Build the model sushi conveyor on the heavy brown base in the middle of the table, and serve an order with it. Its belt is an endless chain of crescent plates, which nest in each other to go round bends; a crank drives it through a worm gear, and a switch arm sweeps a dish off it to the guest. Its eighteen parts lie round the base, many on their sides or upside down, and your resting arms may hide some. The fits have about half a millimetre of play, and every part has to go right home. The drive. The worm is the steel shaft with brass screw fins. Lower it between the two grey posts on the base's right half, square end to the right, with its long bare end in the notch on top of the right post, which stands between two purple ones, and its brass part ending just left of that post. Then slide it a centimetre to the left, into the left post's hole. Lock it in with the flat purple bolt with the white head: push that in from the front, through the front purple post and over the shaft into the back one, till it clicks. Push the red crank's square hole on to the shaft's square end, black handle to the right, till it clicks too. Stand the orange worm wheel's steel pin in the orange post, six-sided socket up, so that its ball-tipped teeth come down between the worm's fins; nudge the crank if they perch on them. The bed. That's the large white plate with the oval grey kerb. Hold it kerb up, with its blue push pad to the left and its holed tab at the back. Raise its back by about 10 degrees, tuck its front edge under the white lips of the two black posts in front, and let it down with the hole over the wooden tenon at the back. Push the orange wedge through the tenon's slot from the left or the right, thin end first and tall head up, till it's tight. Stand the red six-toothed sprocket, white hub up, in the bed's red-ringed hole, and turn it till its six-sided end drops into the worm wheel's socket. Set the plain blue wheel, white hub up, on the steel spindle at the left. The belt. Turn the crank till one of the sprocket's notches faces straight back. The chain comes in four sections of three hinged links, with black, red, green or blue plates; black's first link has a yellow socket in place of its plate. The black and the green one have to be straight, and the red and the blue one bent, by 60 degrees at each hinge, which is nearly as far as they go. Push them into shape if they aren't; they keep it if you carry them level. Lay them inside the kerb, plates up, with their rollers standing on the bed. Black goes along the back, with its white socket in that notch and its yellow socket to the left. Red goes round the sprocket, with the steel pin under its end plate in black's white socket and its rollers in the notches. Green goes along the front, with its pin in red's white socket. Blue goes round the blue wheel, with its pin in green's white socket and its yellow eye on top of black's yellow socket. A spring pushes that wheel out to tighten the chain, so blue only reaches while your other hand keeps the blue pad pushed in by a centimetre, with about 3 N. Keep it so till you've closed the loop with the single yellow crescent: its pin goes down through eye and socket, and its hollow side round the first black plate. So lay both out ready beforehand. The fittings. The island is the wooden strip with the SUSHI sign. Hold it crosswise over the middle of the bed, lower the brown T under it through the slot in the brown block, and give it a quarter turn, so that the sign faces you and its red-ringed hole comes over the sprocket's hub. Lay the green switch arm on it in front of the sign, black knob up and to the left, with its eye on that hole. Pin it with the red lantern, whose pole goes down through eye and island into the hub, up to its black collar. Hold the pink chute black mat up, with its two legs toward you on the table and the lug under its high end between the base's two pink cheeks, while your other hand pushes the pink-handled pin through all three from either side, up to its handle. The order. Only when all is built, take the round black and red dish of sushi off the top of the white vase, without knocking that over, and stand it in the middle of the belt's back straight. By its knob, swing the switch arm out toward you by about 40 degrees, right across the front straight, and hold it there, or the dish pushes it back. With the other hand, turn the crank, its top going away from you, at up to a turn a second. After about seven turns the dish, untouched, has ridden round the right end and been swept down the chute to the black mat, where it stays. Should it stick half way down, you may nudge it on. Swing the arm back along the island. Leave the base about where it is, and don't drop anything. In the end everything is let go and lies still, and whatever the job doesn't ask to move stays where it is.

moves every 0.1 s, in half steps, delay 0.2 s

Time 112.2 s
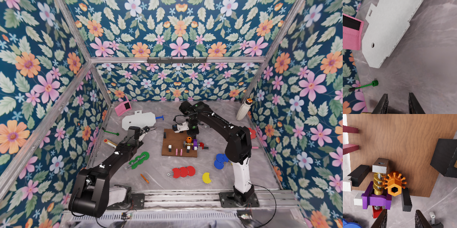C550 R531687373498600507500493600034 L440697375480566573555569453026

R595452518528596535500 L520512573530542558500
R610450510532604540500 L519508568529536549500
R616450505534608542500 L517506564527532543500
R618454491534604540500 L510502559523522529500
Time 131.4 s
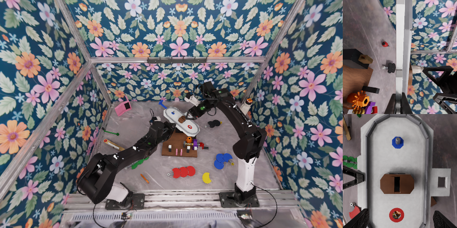C550 R526660388445582515562529573078 L505668378557533575535407514006

R486498498 L514478502513506495494
R486498498 L508482501510504497494
R488498499 L506486501508502499494
R488498499 L504488502508502499494
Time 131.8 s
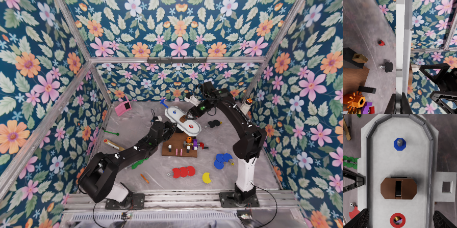C550 R526660388445582515562529573078 L507666379559529575533406511006

R488498499 L504490502508502499494
R488498499 L504490502508502499494
R488498499 L502492500506502501494
R488498499 L502494500
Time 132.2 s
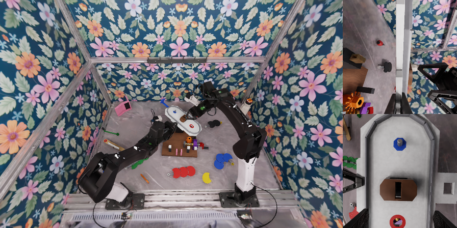C550 R526660388445582515562529573078 L508666379560528575533406510006

R488498499 L502494500
R488498499 L502494500
R490500499 L502494500
R490500501 L502494500
